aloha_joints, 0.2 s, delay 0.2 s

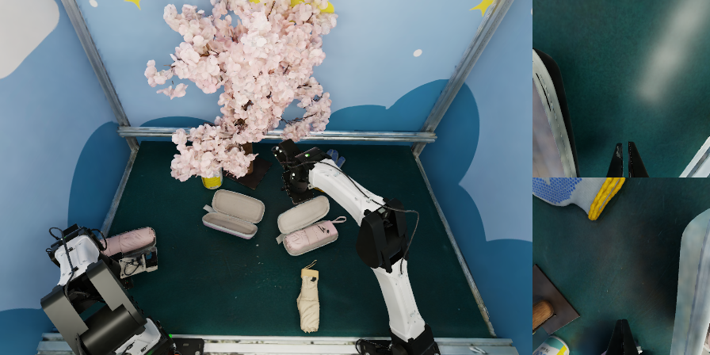R joints 38 132 122 -64 11 101, 445 -47 97, 32 -1 -95, -89 -35 -29, 0. L joints 44 82 48 -61 8 112, 161 423 50, 3 -17 -99, -92 -39 3, 4. Camera -113 63 885, 62 -2 -79, 0 -100 2
[0.764, 1.423, 0.842, -1.060, 0.137, 1.952, 0.05, 0.668, 2.300, 2.131, -1.119, 0.188, 1.770, 0.00]

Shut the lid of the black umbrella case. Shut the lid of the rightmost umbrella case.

[0.736, 1.494, 0.870, -0.985, 0.118, 1.944, 0.00, 0.674, 2.212, 1.885, -0.949, 0.197, 1.762, 0.00]
